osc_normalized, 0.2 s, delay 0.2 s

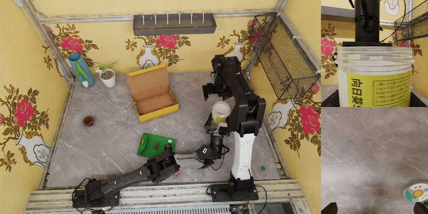R 432 -277 135, -1 0 -100, -1 -100 0, 88. L 315 -271 152, 90 -19 40, -20 -98 -2, 72. Camera -122 11 919, 55 0 -84, -3 -100 -2

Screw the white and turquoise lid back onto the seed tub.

[-0.030, -0.132, -0.035, -0.003, 0.008, -0.025, -1.00, 0.000, 0.000, 0.000, 0.000, 0.000, 0.000, -0.39]
